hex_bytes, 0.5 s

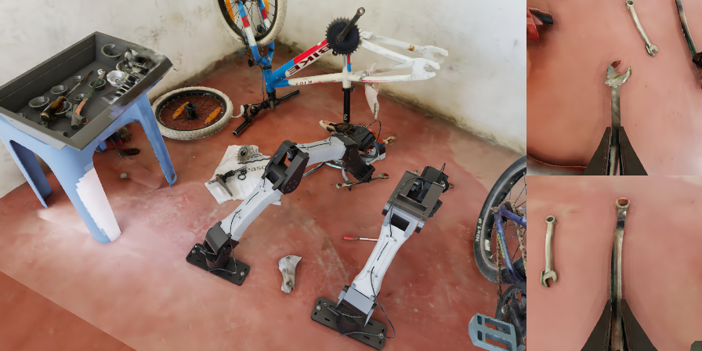R 570 966 775, 49 75 45, 67 1 -74, 13. L 382 944 879, 56 82 10, 44 -20 -87, 11. Camera 983, 0 72 69, 100 1 0

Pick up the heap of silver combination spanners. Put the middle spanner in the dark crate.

7F57DD7CC81280A807FFF7EB7F278A7E07B77DEFFF
